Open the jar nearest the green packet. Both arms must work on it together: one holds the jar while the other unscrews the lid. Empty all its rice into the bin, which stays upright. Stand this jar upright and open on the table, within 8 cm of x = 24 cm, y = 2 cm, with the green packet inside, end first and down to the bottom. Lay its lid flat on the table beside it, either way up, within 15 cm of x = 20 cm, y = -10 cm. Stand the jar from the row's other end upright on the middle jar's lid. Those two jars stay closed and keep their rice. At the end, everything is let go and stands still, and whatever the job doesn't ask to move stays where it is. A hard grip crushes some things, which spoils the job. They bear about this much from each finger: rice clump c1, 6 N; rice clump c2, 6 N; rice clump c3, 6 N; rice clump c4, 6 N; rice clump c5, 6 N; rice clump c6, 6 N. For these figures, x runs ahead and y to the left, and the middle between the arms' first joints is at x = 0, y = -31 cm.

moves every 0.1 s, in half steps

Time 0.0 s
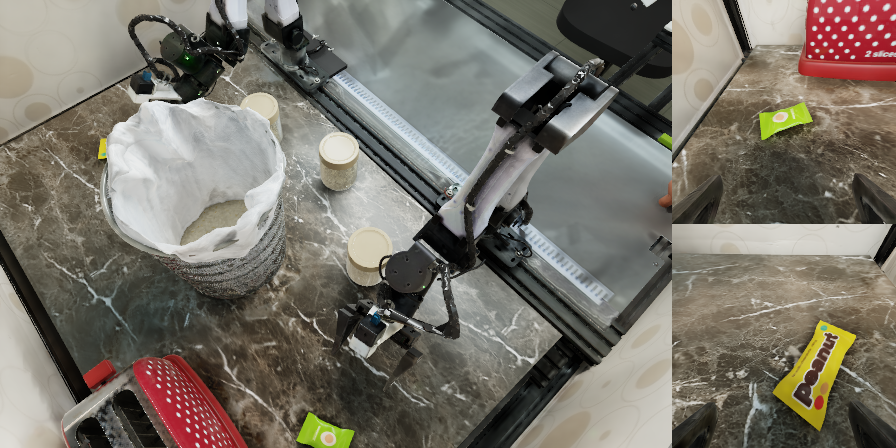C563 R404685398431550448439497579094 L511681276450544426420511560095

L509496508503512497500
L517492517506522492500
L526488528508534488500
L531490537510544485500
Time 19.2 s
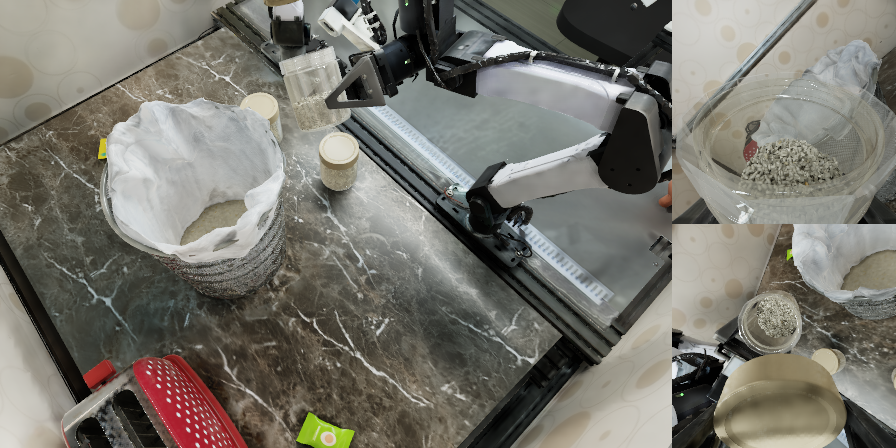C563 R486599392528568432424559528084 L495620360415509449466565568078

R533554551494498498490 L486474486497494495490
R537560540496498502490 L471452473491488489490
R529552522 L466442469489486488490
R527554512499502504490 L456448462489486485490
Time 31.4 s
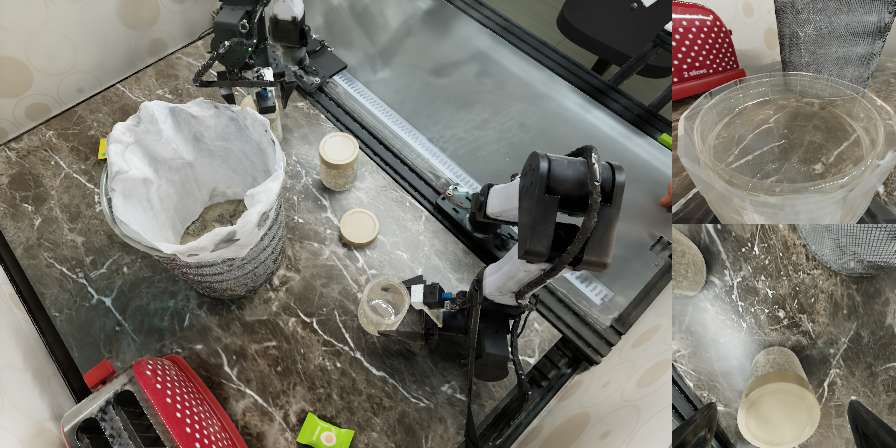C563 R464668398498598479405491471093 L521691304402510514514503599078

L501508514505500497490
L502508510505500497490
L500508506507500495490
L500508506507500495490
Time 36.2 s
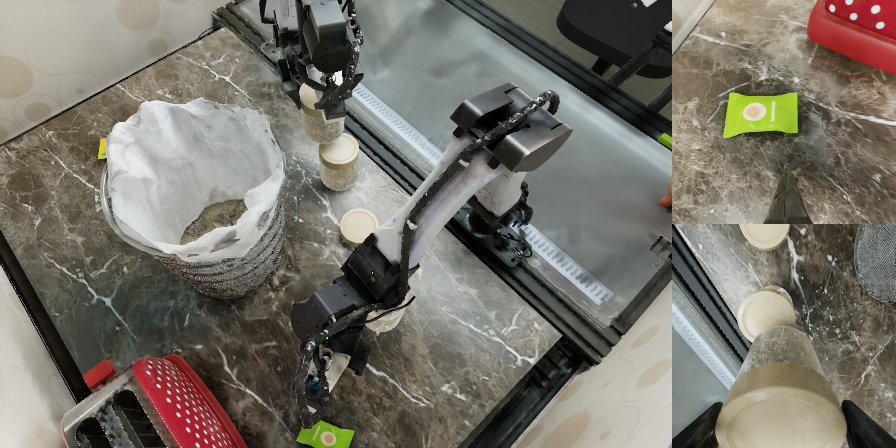C563 R496647385502600498403502476084 L496689270476576440408502540000

R525498477 L490478484492484509500
R525500477 L491474482492490509500
R522502480 L489474485492494509500
R520500483 L487474484492496509500
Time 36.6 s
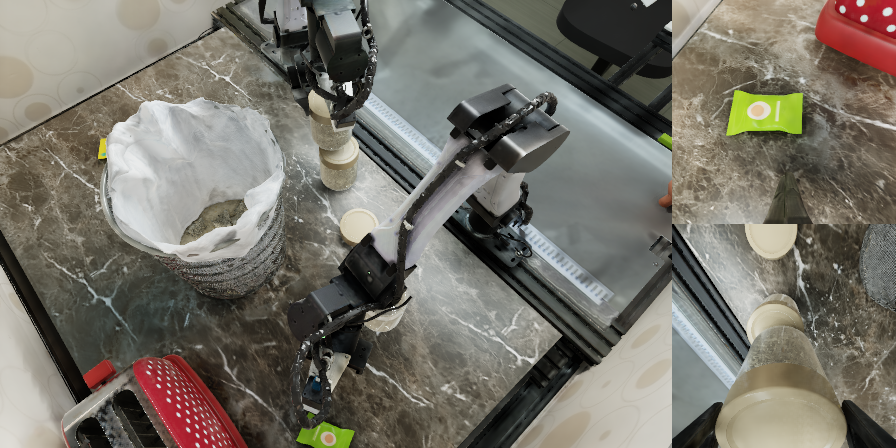C563 R499648382502600499403502476084 L497689270478576439407502536000

R517498483 L487474484492496509500
R516498485 L488476487494496508500
R516498485 L489480488495498506500
R516498485 L491486492496498505500
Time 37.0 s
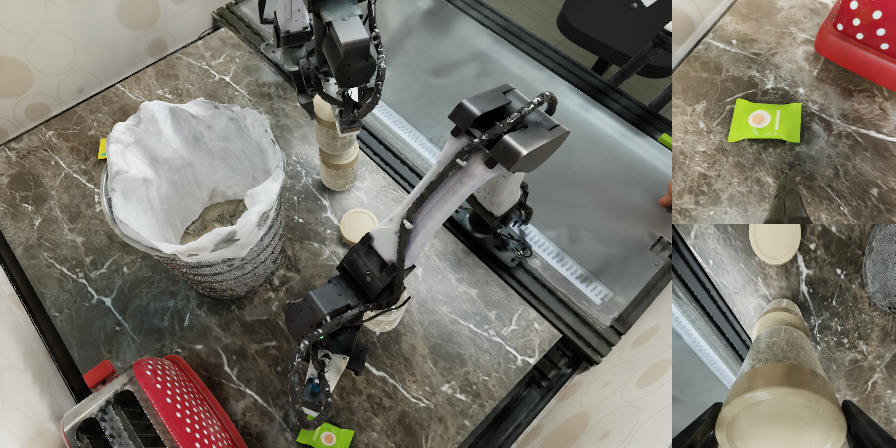C563 R501649380502600499403502477084 L496687268478574437406501535000

R513498488 L495492496
R508496491 L498496499
R505494494
R505494494
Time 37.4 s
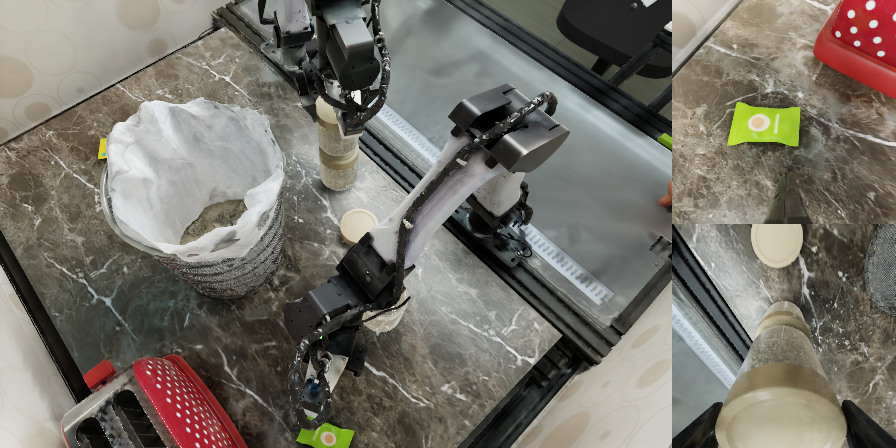C563 R502649380502600499403502477084 L495687268477574436406500534000

R504494493
R505494494
R502496494
R501498496
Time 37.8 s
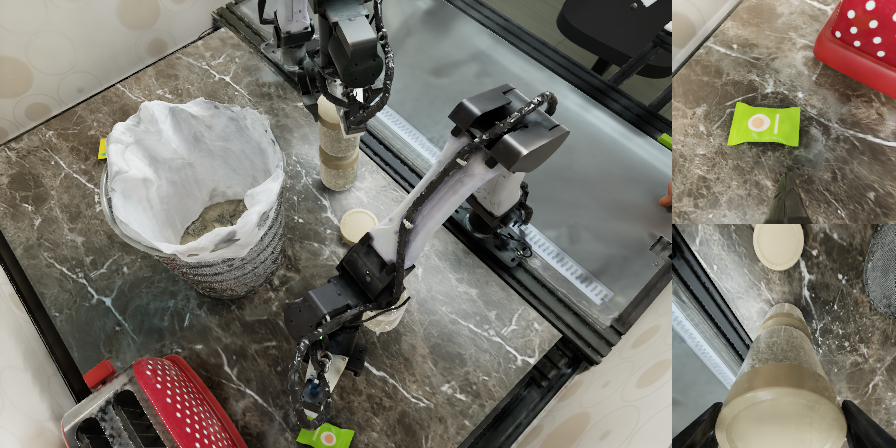C563 R503649379502600498403501476084 L495686268477574436406500534000

hold
hold
hold
hold
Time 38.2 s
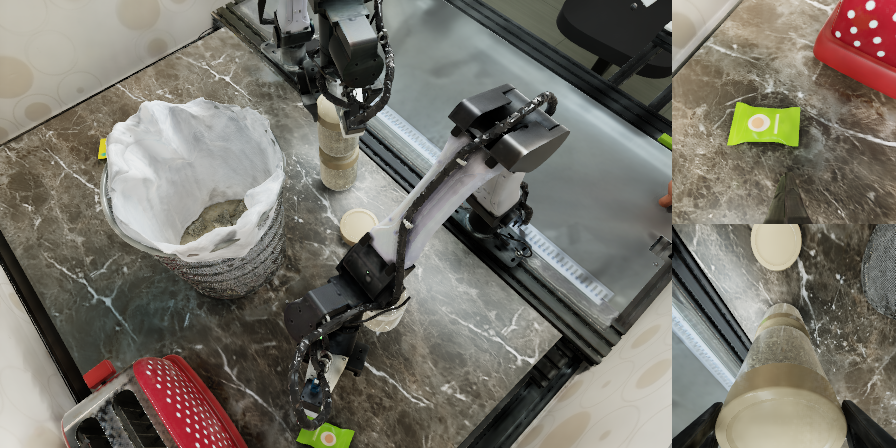C563 R503649379501600497403500477084 L495686268477574436406500534000

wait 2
R501506498 L495520496
R500510497 L493538489500502500500
R500514497 L492552488
R499514502 L496556492
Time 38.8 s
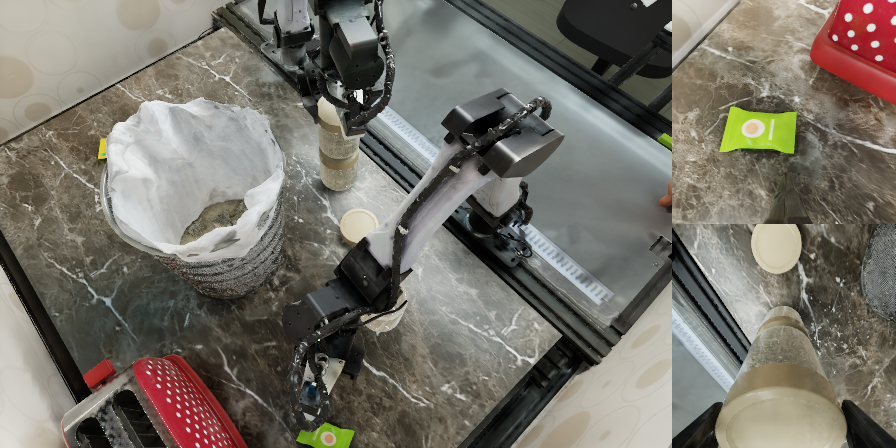C563 R503650379501600497403500477084 L493689266476572435406499534000

R497514503 L500554497
R497512503 L503546500
R497512503 L506548502
R497510503 L509552505504504495500
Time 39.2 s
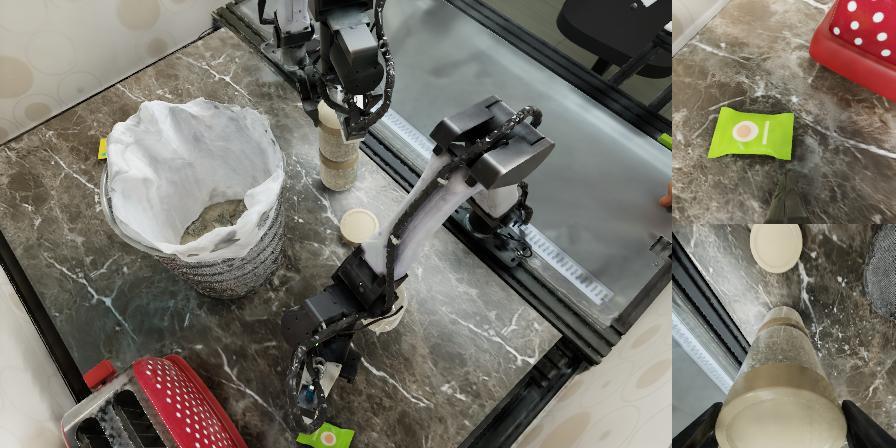C563 R503651378501600497403500477084 L492692265475571435406498534000

R497508503 L509552505504504495500
R497508503 L509550505504504495500
R496508505 L509548505505504494500
R498506506 L509546505505504494500
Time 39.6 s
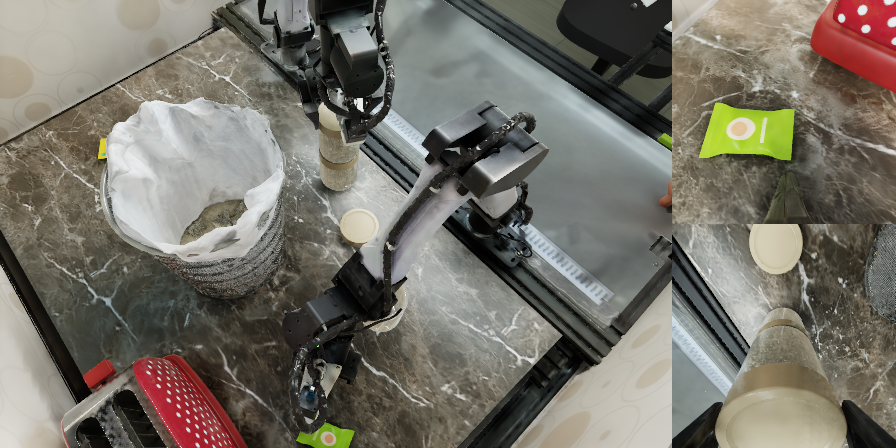C563 R503652378501600497403500477084 L492695265475571434406498534000

R496506507 L510540506505504494500
R496506507 L510536506505504494500
R496506507 L513534506505504494500
R496506507 L513534506506504492500
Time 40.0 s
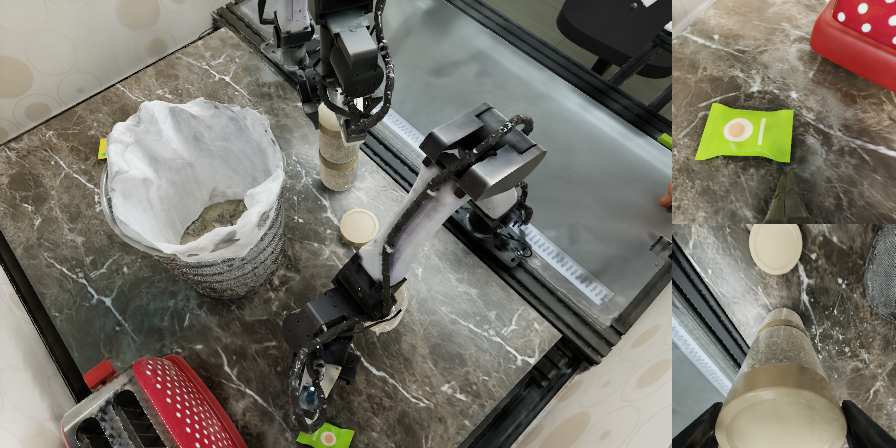C563 R503652378501600496403500477084 L492695265474571434406498534000

R496506507 L515536507506504492500
R498504506 L515534507506504492500
R498504506 L513532506506502492500
R499504504 L507518504
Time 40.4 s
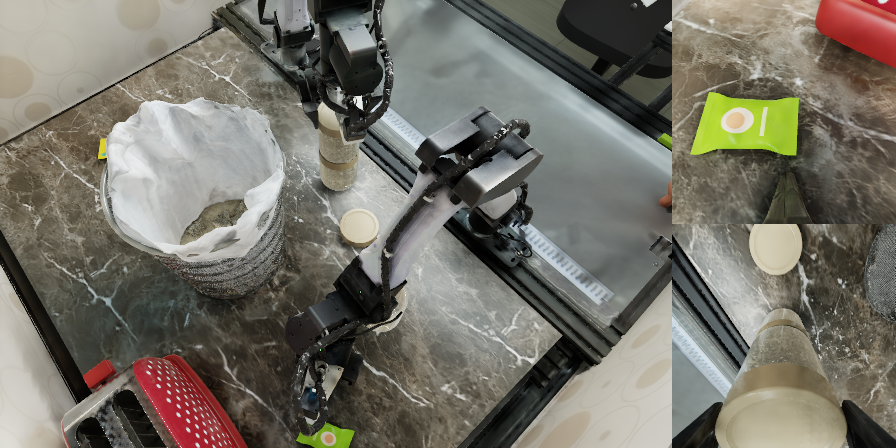C563 R503652378501600496403500477084 L493699266475573436406499535000

R499504504 L502506501
R499504504 L503506503
R499504504 L502506501
R499504504 L502506501
R499504502 L502506501
R499504502 L502506501
R499504502 L502506501
R502504501503500500514 L493500486
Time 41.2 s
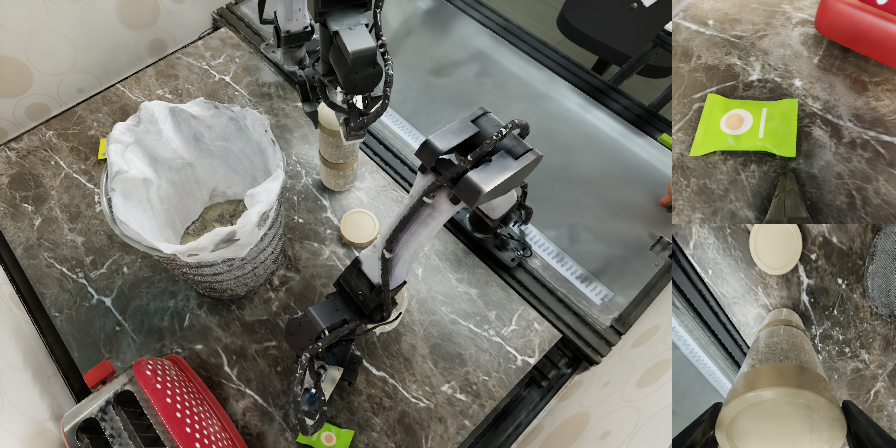C563 R503652378501600496403500477084 L493699266475572436407499536000

R502504501503500500511 L485494471
R500504500502500501509 L477494456
L473496451
R501484496494500498500 L472496450
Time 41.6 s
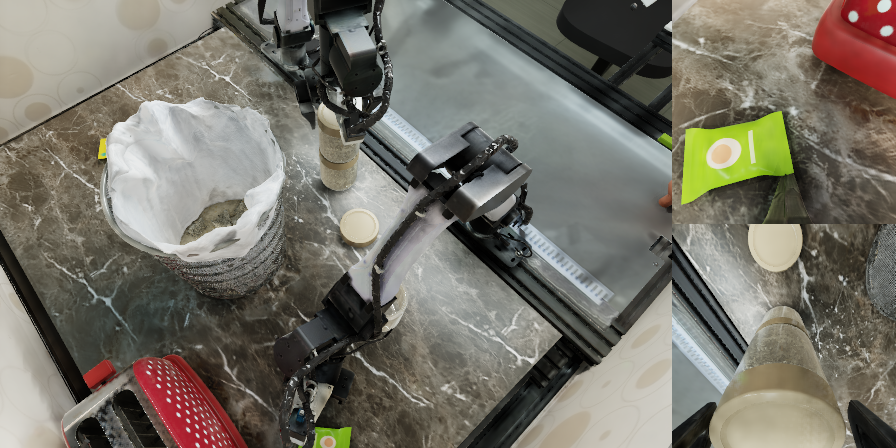C563 R503653379501600497403500477093 L489699258475573436406499535000

R500468497490500497500 L471496451
R501446498481500494500 L474496454
R501424498472500492500 L474496457
R495400512464500490500 L485496474
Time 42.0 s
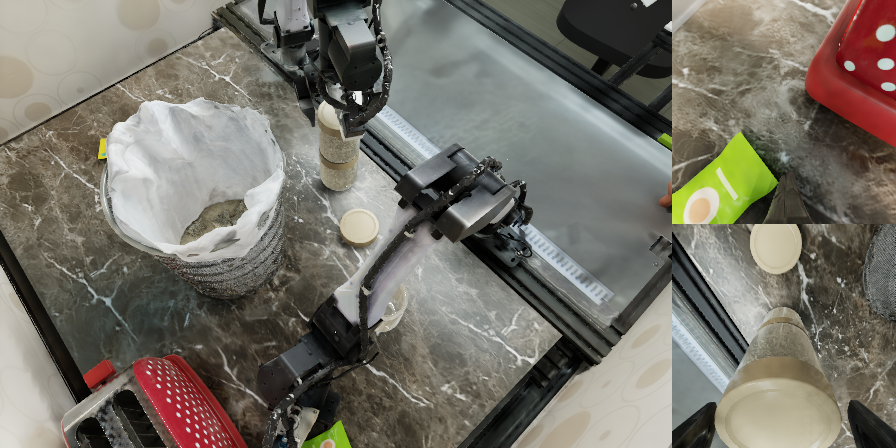C563 R503650379502600493403500477093 L484699250475573436406499535000

R491384523457500489500 L493496489
R488392529460500492500 L500496500
R486398538460500492500 L499474504
R485408542461500493500 L496450507
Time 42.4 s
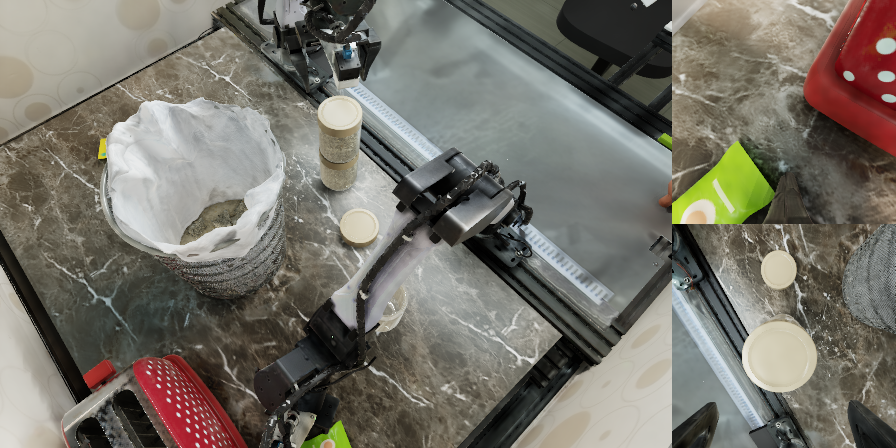C563 R501636384507597477403501476093 L483699250476573437406499535000

R488434529471502497500 L495424512
R494454510479502497500 L491396513
R498476496487502500500 L492380509491510508500
R502488491491502498500 L489370501486518517500
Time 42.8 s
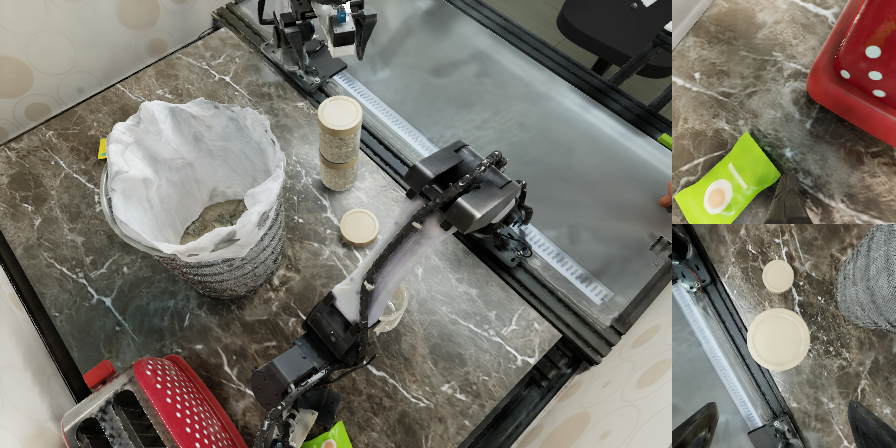C563 R499629389508594468403500476093 L485693251477576440407502537000

R502488491491502498500 L501390498481530523500
R502488491491502498500 L518420497481540523500
R502488491491502498500 L535444493478544523500
R502488494493500499500 L532442488472548526500
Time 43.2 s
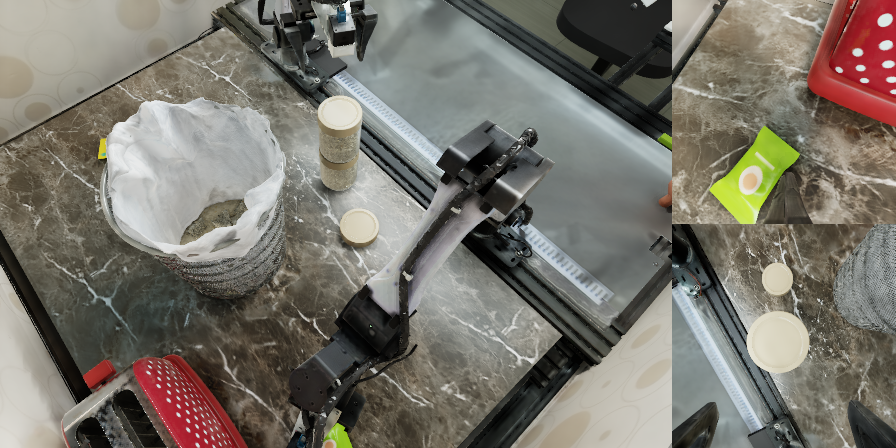C563 R500629388508594467403500476093 L491690252466575443413498549000

R501490496 L524432494467552530500
R501490498 L518422497462554533500
R500492500 L513420500459552533500
R499492502 L506420502459548533500
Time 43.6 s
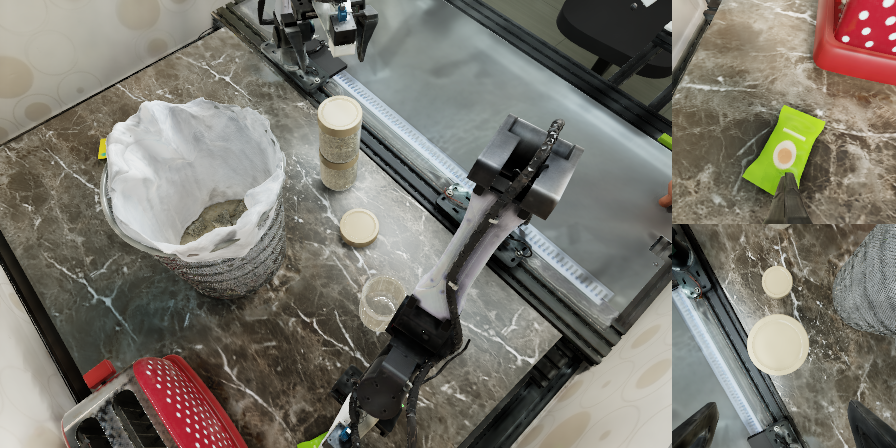C563 R500628387508594466403499476093 L502692254448568448426494567000

R499492502 L497422503460542529500
R500494500 L487422500465532526500
L486422501468526522540
L489424501469522521540
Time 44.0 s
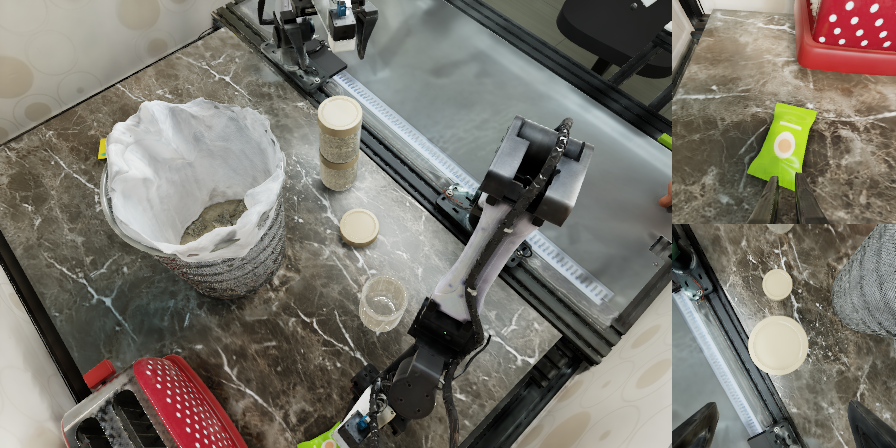C563 R500627387508593464403500476093 L505691255436560452436493577027

L495432503470520519540
L497436500472518518540
L497438500473516516534
L497438500473516516515
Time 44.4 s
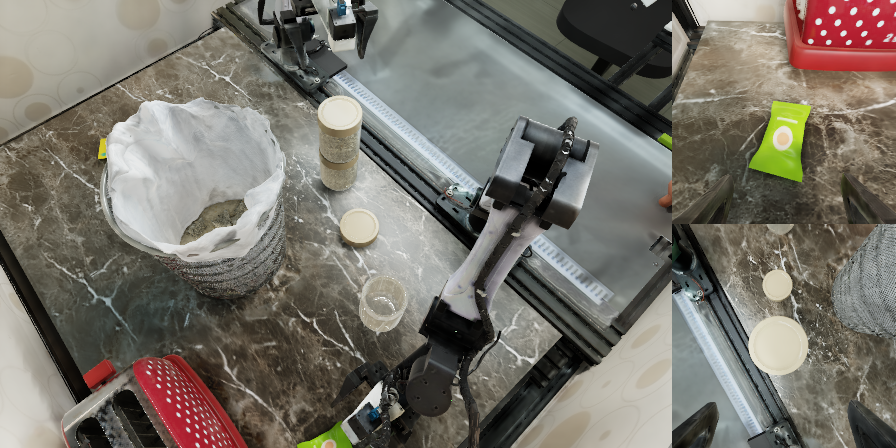C563 R500627387508593464403500476093 L507690256432556454441494580079

L497438500474514515500
L493438499477512515500
R499504502 L488438495478510513500
R499504502 L487438494480508512500
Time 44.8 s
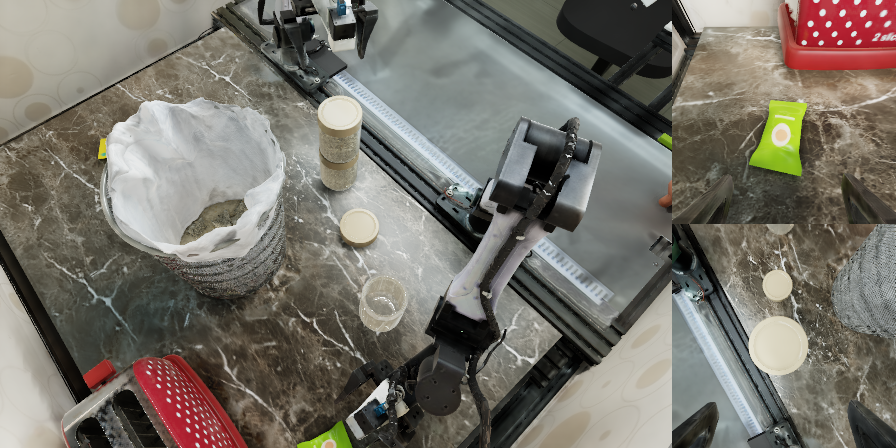C563 R500627387508593464403500476093 L508690257428554455444495583080

R500504500 L487440494481506510500
L488442492481504510500
L488442492481502510500
L490450494484502510500
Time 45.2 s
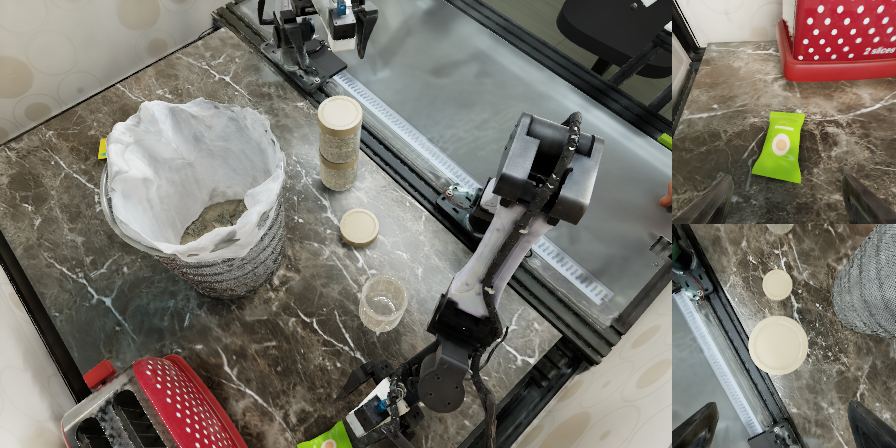C563 R500627387508593464403500476093 L507685256426549453445498584080

L493470496490502505500
L496490502
L497502503
L500504503
L502504501
L502504501
hold
L500504503
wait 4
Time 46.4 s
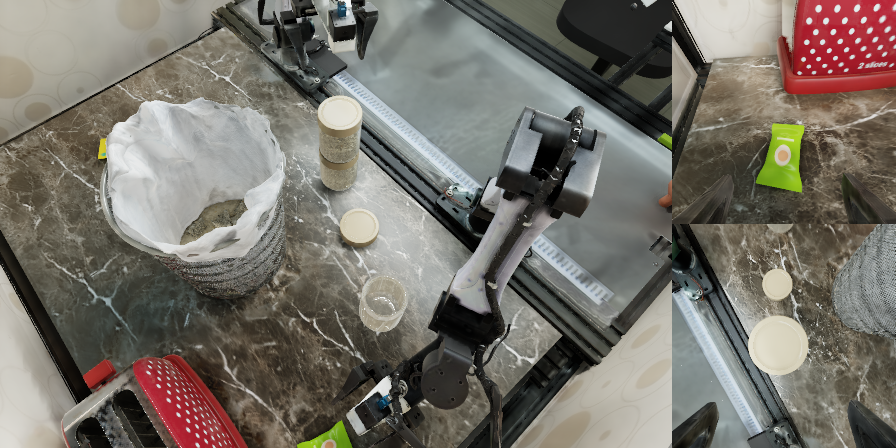C563 R500627387508593465403500476093 L506682256425546452446499584080

hold
hold
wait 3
L500518494498510499500
L499538489498520499500
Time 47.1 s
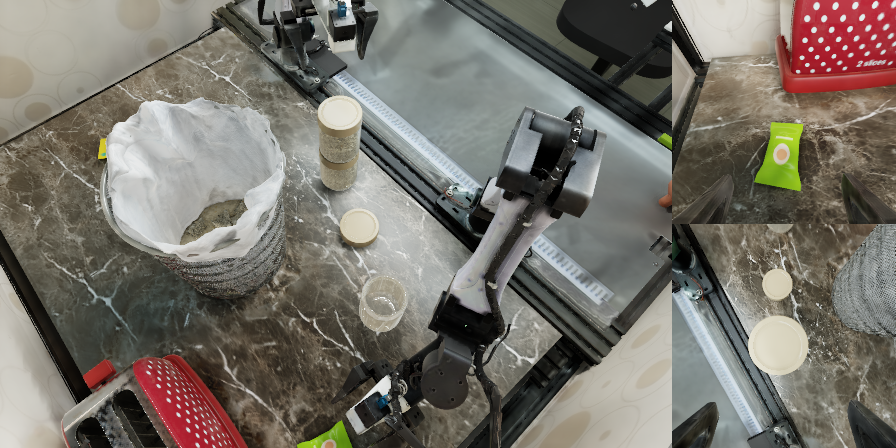C563 R500627387508593465403500476093 L506683256424546454448500585080

L492558485498526499500
L490568481500524500500
L485558484497524500500
L483540486495522503500
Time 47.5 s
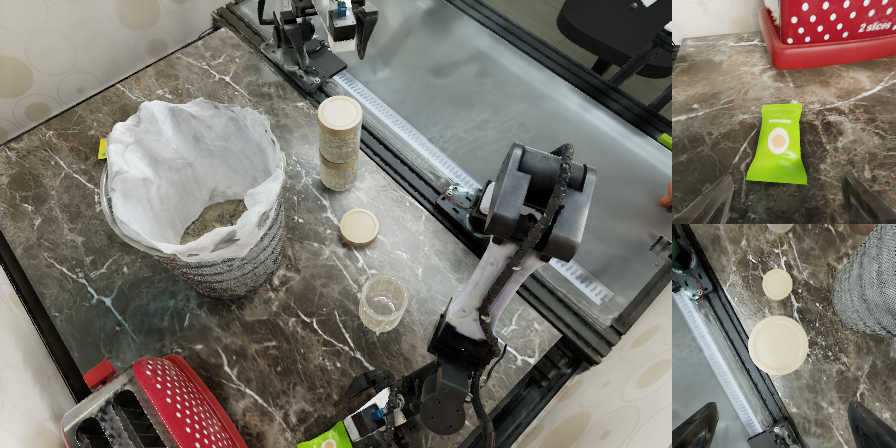C563 R500627387508593465403500476093 L506694255421550463457498590080

L487520484492516504500
L489518485493510505500
L489518488495506503500
L489522488497504503500
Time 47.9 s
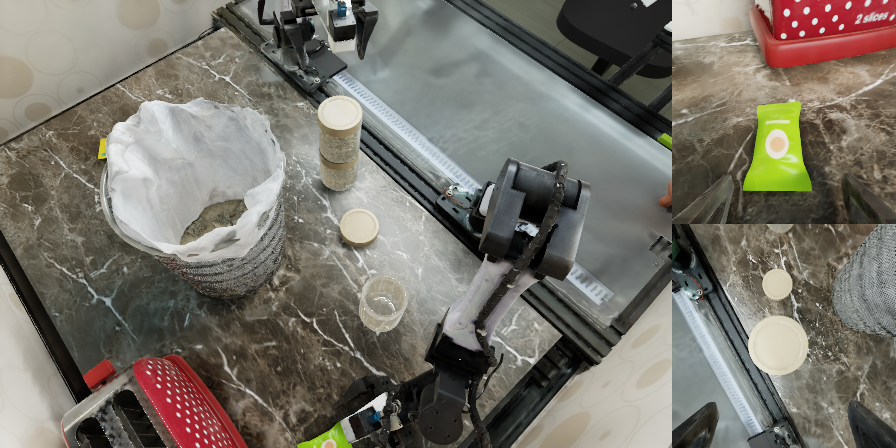C563 R500627387508593465403500476093 L505697254419548466461499592080

L489524488
L489522488
L486522488
L488520490
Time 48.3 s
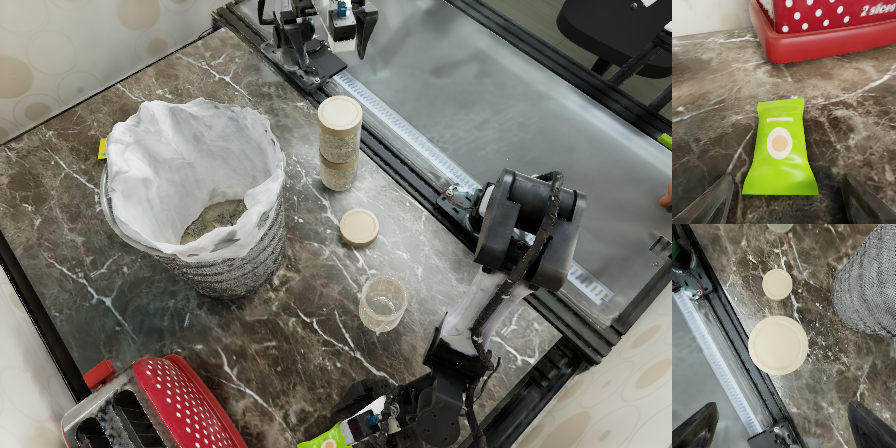C563 R500627387508593465403500476093 L504699254419548466461500592080

L491518492
L494518495
L495520496
L495520496
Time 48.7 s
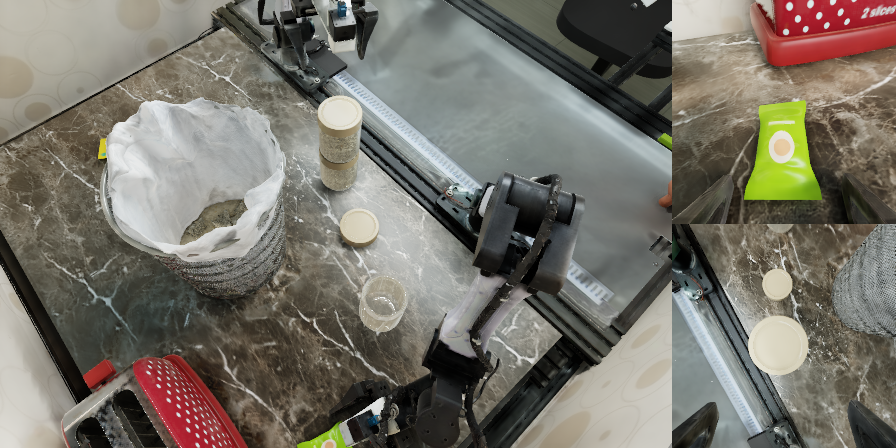C563 R500627387508593465403500476093 L504699253418546466462501592080

L495518496
L498520499
L502518501
L503520503
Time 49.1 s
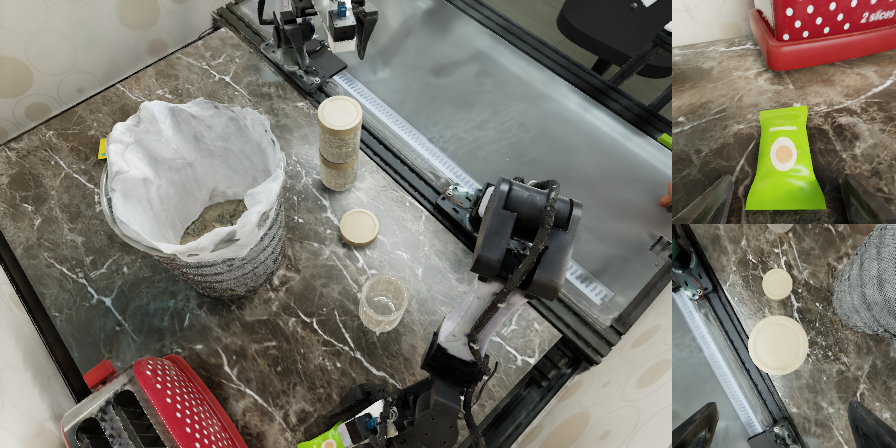C563 R500627387508593465403500476093 L503698252417545466463501593080

L503520503505498497500
L505518504504498495500
L506518505504498495500
L505518507504498495500
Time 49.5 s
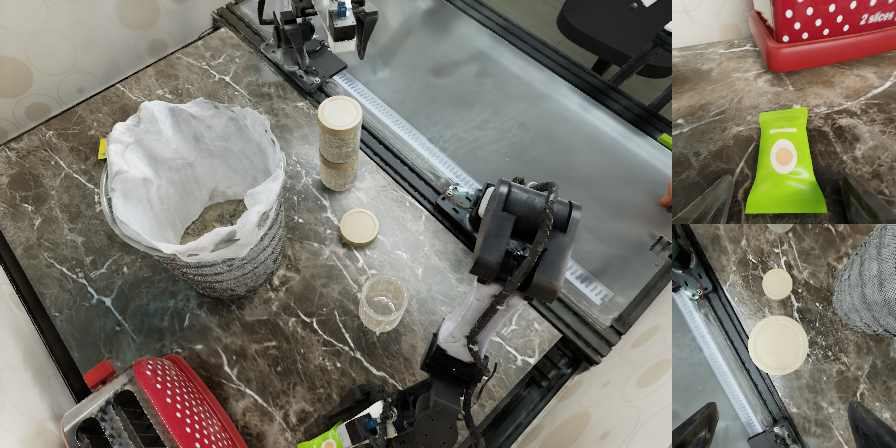C563 R500627387508593465403500476093 L502698252417544466463501593080

L505518507504498495500
L505518507505498497495
L505518507505498497495
L506516505504498495493
L507516504505496494493
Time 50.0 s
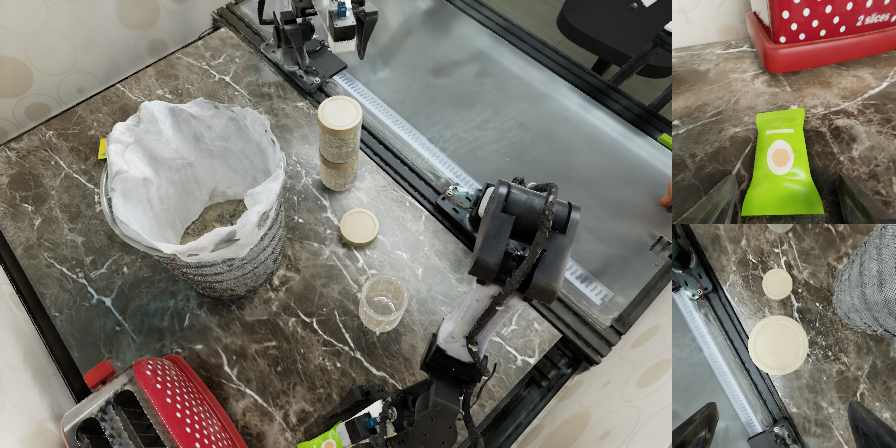C563 R500627387508593465403500476093 L502699252416544467464501593074

L509516502505496494493
L509516502505496494493
L510516501502494494493
L510516501502494494493
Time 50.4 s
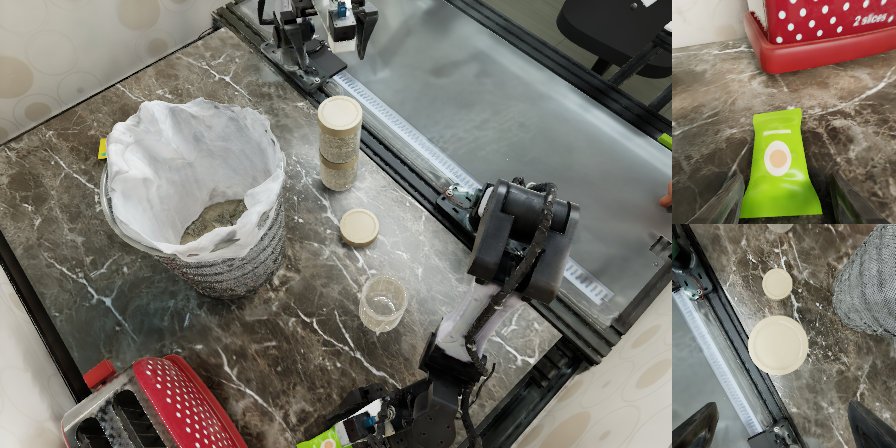C563 R500627387508593465403500476093 L501699253416544468465500594063

L511516499502494494493
L511516499504494495493
L510516501505496494493
L512516502505496494493
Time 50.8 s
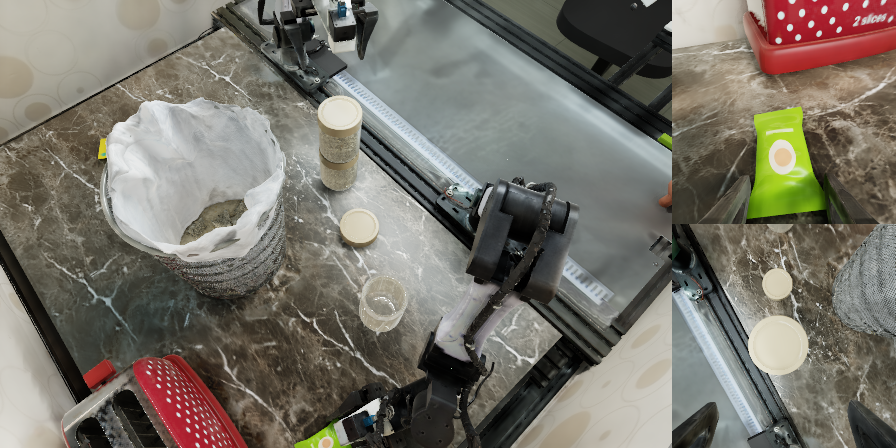C563 R500627387508593465403500476093 L501699253416544468465501593054

L512516502504496495493
L511514499502496494493
L511514499502496494495
L513516500504496495495
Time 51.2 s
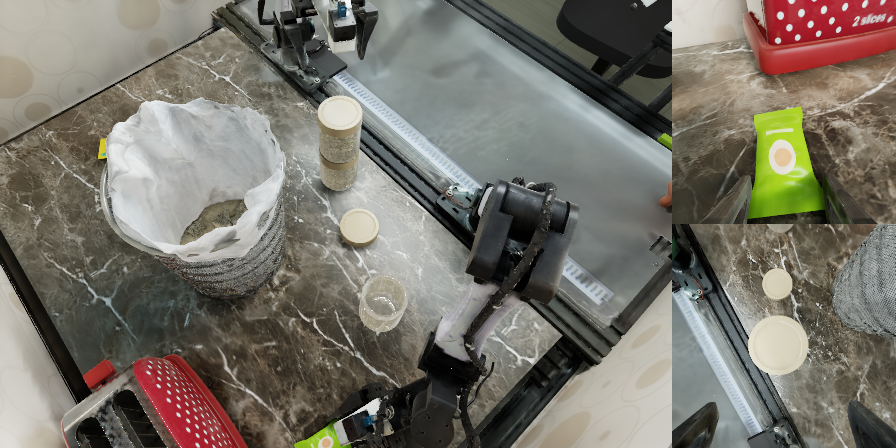C563 R500627387508593465403500476093 L501699253416544468465501594053

L511516499504496495506
L513516500505496494500
L513516500505496494500
L511516499504496495500
L511514499502496494500
L511514499502496494500
L511516499504496495500
L511514499504496495500
L511490499504496495500
L511464499504496495500
L513442500506492490500
L510422503509492484500
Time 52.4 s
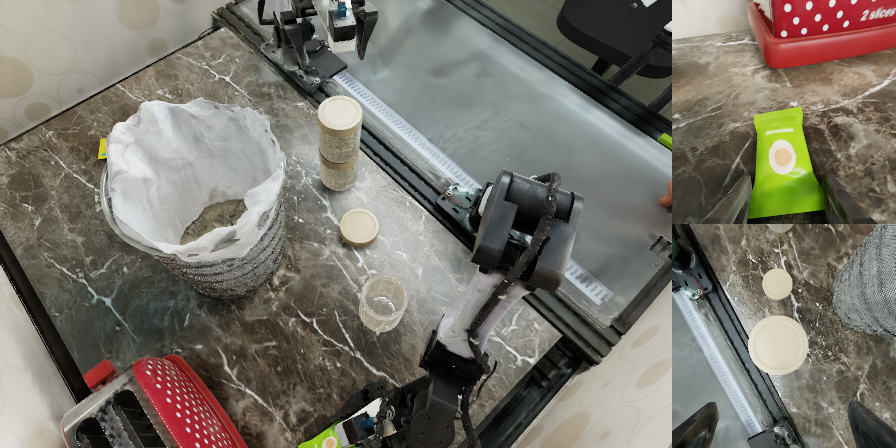C563 R500627387508593465403500476093 L503698253420550466460499592053

L507410511511492481500
L501398514508492481500
L495386522508494481500
L495382530508494481500
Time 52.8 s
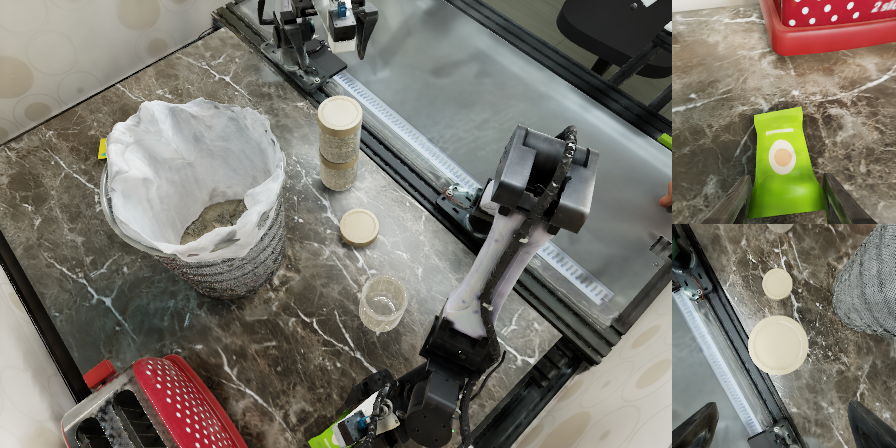C563 R500627387508593465403500476093 L506691256433566467454497589053

L502382541510494479500
L507384551511492481500
L512384560512490479500
L514382564514490480500
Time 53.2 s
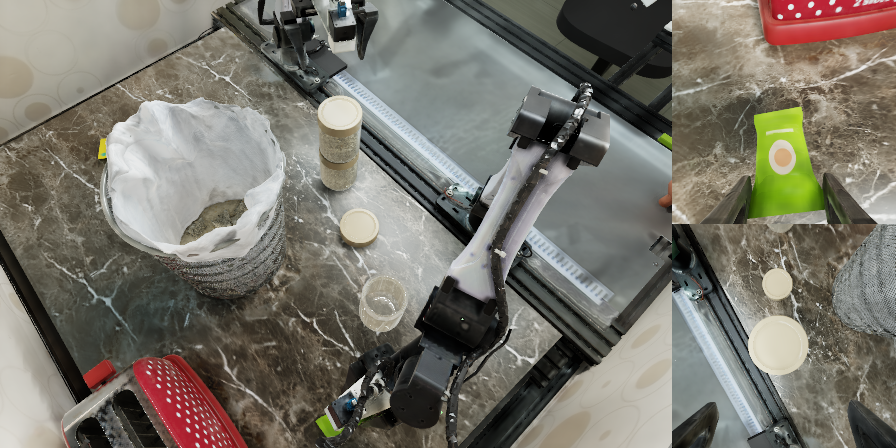C563 R500627387508593465403500476093 L509680264447579470450499587053

L517380570514488480500
L520380575516488482500
L525384584517488480500
L529386590520486480500
